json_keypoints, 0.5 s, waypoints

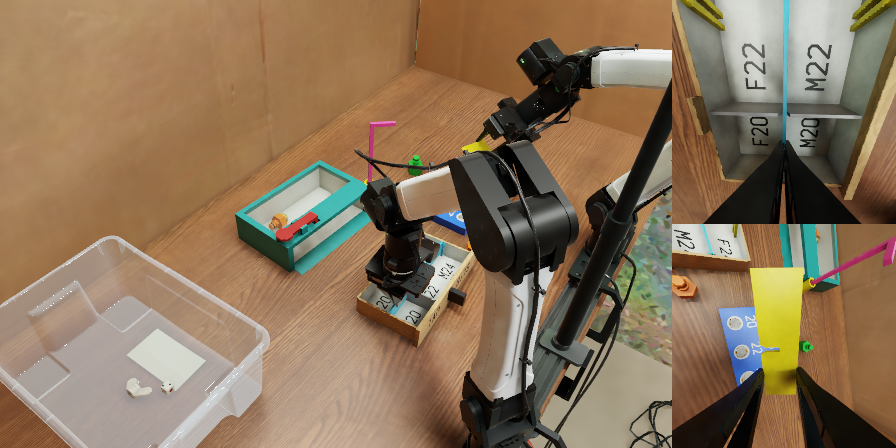R 281 -273 165, 57 26 -78, 82 -18 54, 33. L 253 96 41, 3 -9 -100, -100 -6 -2, 2. Camera -44 666 779, 46 -60 -66, -79 -61 0
{"right": {"points": [212.7, -304.3, 258.8, 259.2, -267.7, 151.1, 302.8, -277.3, 179.8]}, "left": {"points": [250.1, 106.1, 160.0, 242.2, 94.9, 40.3, 264.6, 96.2, 40.8]}}

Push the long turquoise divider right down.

{"right": {"points": [212.1, -303.5, 258.1, 261.7, -267.9, 152.2, 300.1, -276.1, 177.8]}, "left": {"points": [253.2, 106.9, 158.2, 236.5, 93.2, 38.7, 274.6, 95.0, 39.2]}}
